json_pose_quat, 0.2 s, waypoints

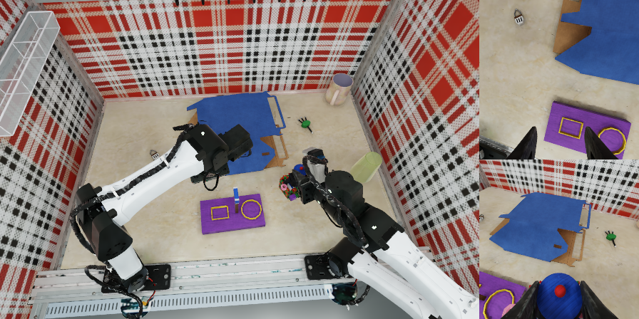R 230 -192 231, 86 30 -41, 35 -94 4, 41. L 256 85 215, 38 22 -90, 30 -95 -11, 49. Camera -111 3 874, 51 -3 -86, -6 -100 0
{"right": {"position": [0.230, -0.192, 0.231], "rotation": [0.079, -0.825, -0.161, -0.536], "gripper": 0.041}, "left": {"position": [0.256, 0.085, 0.215], "rotation": [0.087, -0.964, -0.135, -0.211], "gripper": 0.049}}

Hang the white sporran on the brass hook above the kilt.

{"right": {"position": [0.230, -0.190, 0.234], "rotation": [0.084, -0.820, -0.163, -0.543], "gripper": 0.027}, "left": {"position": [0.276, 0.107, 0.197], "rotation": [0.071, -0.975, -0.140, -0.155]}}
